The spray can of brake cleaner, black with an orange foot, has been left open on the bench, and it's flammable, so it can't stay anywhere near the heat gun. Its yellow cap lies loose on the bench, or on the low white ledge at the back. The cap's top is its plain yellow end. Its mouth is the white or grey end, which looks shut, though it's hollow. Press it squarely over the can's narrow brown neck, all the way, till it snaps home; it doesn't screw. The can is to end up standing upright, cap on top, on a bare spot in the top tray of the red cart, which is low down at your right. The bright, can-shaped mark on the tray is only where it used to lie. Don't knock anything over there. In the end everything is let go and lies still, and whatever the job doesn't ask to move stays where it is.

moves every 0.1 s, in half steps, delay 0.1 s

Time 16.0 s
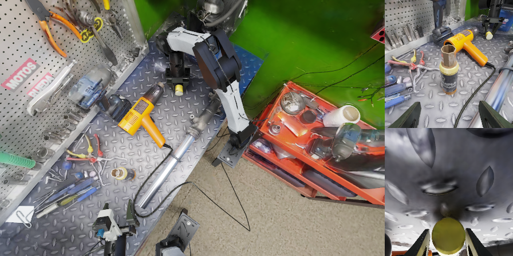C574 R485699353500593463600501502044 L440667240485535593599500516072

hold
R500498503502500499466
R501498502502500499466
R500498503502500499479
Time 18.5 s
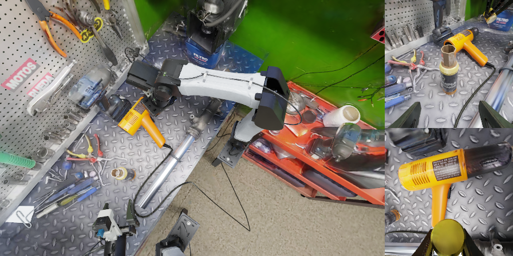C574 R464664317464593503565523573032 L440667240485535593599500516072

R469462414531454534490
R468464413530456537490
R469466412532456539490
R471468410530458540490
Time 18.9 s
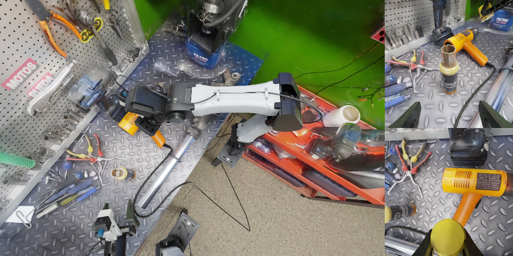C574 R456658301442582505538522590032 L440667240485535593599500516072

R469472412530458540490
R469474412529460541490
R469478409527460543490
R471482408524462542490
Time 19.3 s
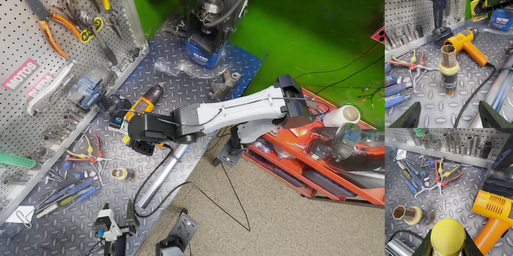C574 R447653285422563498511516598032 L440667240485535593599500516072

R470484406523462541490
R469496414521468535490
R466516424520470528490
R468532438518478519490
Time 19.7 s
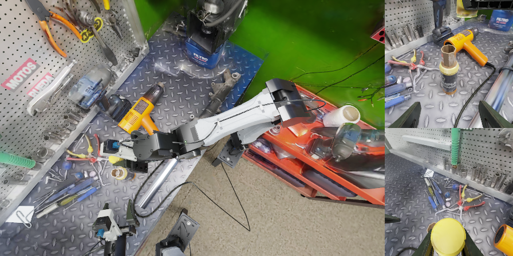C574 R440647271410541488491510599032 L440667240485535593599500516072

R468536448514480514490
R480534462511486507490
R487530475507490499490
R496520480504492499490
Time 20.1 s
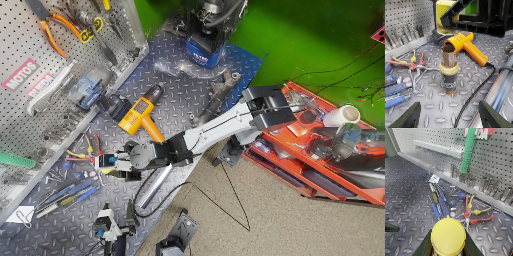C574 R433651264407532483482501598032 L440667240485535593599500516072

R500508482503492500490
R503500482501492502490
R505500483500492500490
R505502483500492500490
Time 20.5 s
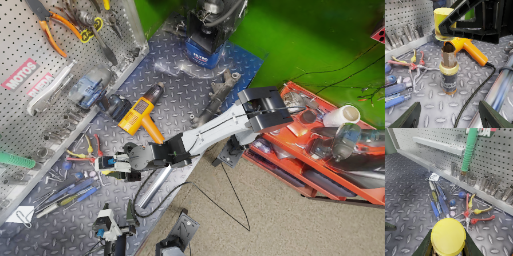C574 R432653264407532483482500598032 L440667240485535593599500516072

R505500483500492500490
R504500486500494500490
R504500489
R502502493
R502502496
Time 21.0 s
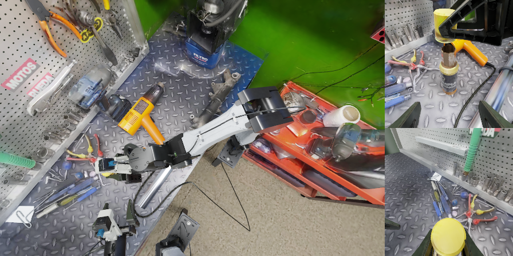C574 R433653262407532481480500598032 L440667240485535593599500516072

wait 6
R500502500
R501504502500500497490
R501508502
R501512502501500494490
R503514500502500493490
R504518502502500490490
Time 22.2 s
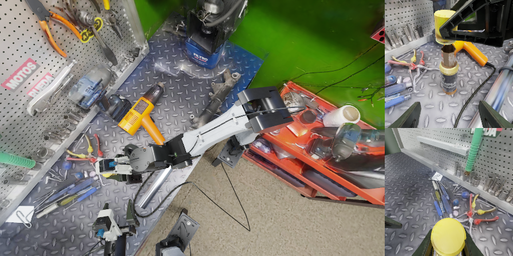C574 R433653262408533480479500598032 L440667240485535593599500516072

R503516500501500492490
R503514500502500493490
R500516500
R500522500
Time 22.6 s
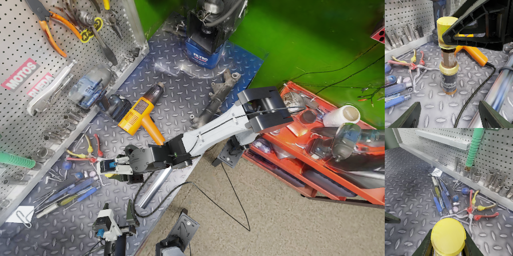C574 R434656262409536481479499598032 L440667240485535593599500516072

R500530500
R500534500
R500538500
R501542502
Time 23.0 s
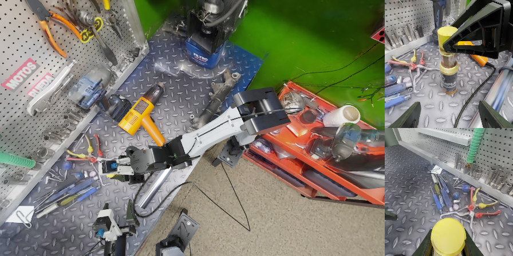C574 R434659262409537481479499598032 L440667240485535593599500516072

R501538502
R501530502
R498518501
R498508501
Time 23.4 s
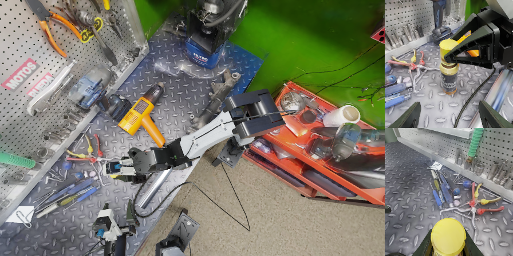C574 R434665262409537481479499598032 L440667240485535593599500516072

R500504503
hold
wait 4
R498502501499502498527
R498502501499502498527
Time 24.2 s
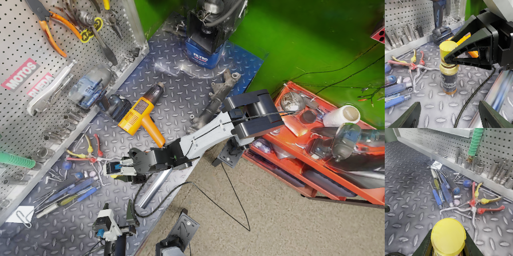C574 R434666262409538481479499598035 L440667240485535593599500516072

R498502501499502498519
hold
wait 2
R503494500501500492500
R507488502503500485500
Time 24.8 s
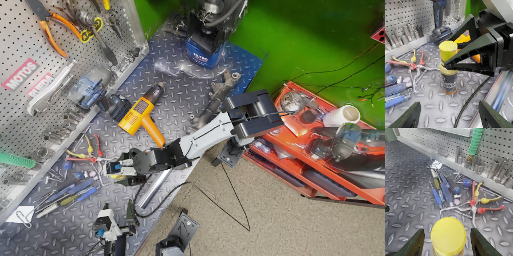C574 R434667262410540481479499598058 L440667240485535593599500516072

R506456501504498473500
R499414498502498470500
R491388492500498469500
R485386491499498470500
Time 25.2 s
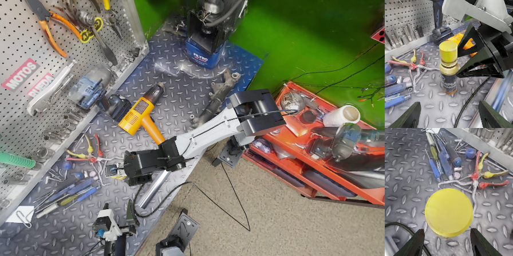C574 R440672263427567485477497597058 L440667240485535593599500516072

R482404494501498466500
R481432495503500459500
R481450495505500455500
R479452494505500455500
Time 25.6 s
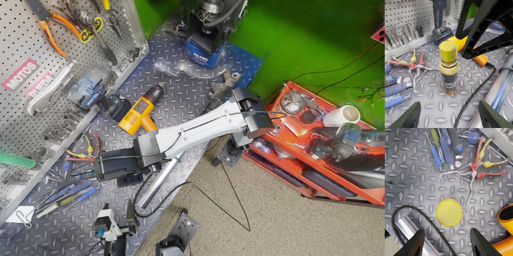C574 R442661263451587490476498597058 L440667240485535593599500516072

R477454493502500470500
R474462493497500484500
R482472497496500495500
R483478498
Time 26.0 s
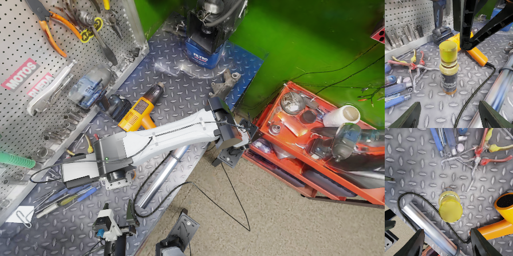C574 R441657262472596494475499597058 L440667240485535593599500516072

R488482502
R490486503
R491486502
R491486502
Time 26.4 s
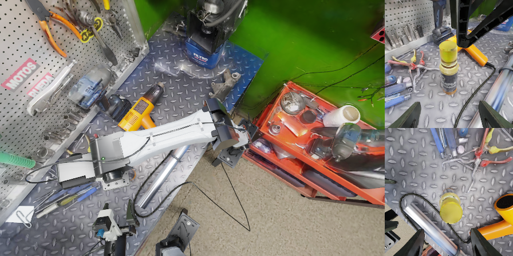C574 R441656262472596493475500597058 L440667240485535593599500516072

R494490502
R496494501
hold
hold
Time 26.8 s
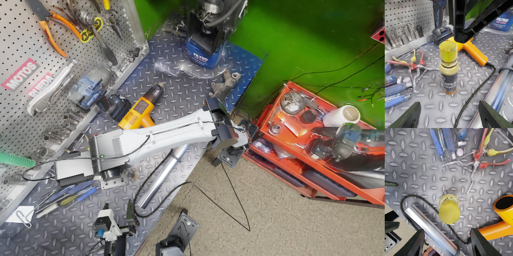C574 R440655262471595492476500597058 L440667240485535593599500516072

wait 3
R494514499
R486526499
R480542498
R482560500
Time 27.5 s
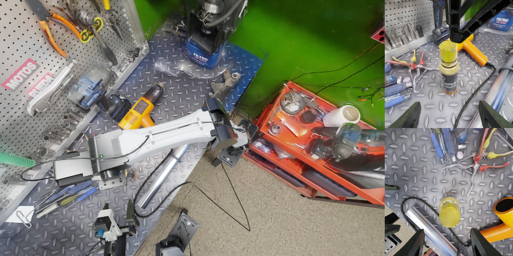C574 R438655262469595492476501597058 L440667240485535593599500516072

R493568501502498493500
R501566502502498493500
R507552502
R508540504
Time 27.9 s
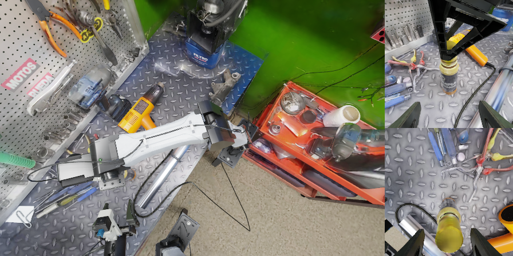C574 R435663261469595492476501597058 L440667240485535593599500516072

R507524502
R507514502
R507510502
R507510502
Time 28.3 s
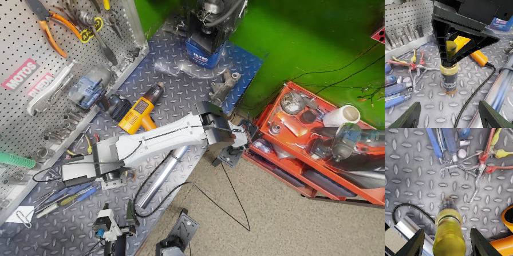C574 R435666262470595492476501597058 L440667240485535593599500516072

R507510502502500499488
R507510502502500499488
R504506502500500500494
hold
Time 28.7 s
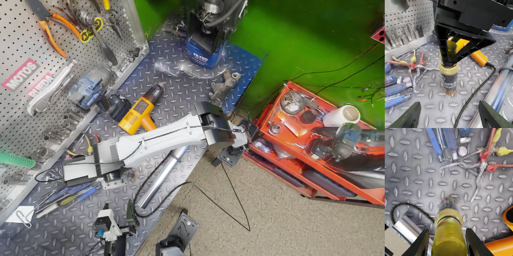C574 R436668262471596492476501597046 L440667240485535593599500516072

R503494500
R501492502
R500490500500500503460
R500488500500500503460
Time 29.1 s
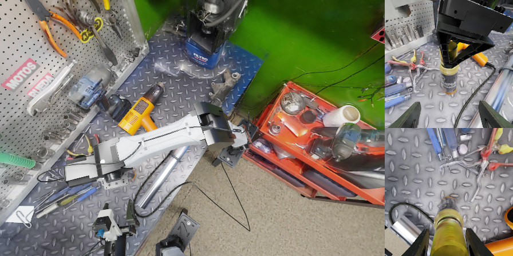C574 R436669262472596492476501597039 L440667240485535593599500516072

R500488500500500503469
R500488500500500503469
R500490500500500503469
R500494500
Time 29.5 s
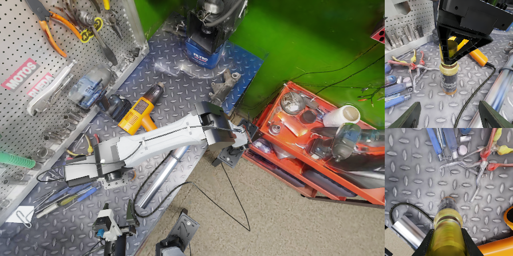C574 R436668262471596492476501597032 L440667240485535593599500516072

hold
R511540504504500489490
R523580507507498477490
R539612510511498466490
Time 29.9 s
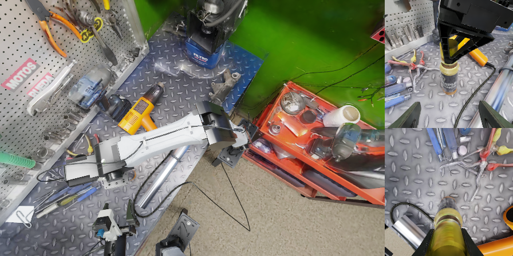C574 R437669262472596492476501597032 L440667240485535593599500516072

R550636514513500456490
R562654516514500447490
R569670518517500442490
R568666517516500443490
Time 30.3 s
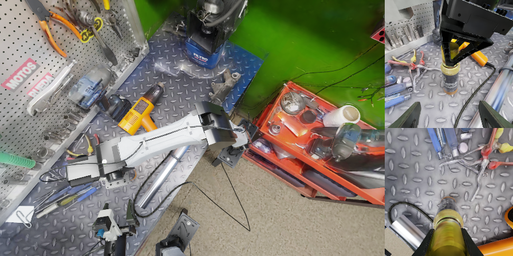C574 R437670262472596492476501597032 L440667240485535593599500516072

R500500500500500500490
R500500500500500500490
R506508501
R507510502
R507498502
R506486501
R523458522500508497490
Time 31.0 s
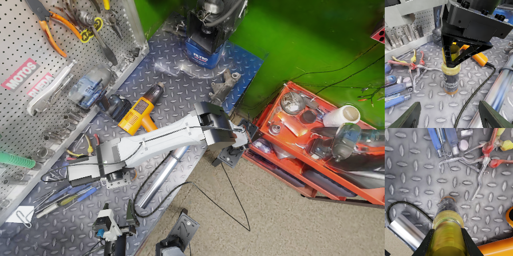C574 R438671262474596493476500597032 L440667240485535593599500516072

R537432542500518500490
R555410564499528506490
R566398578499534511490
R581412589499540508490
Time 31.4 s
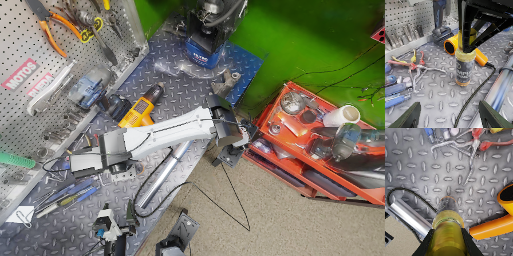C574 R446662269477597495482501598032 L440667240485535593599500516072

R590432597501544504490
R596454605504546502490
R599464605506548501490
R603472607504548502490
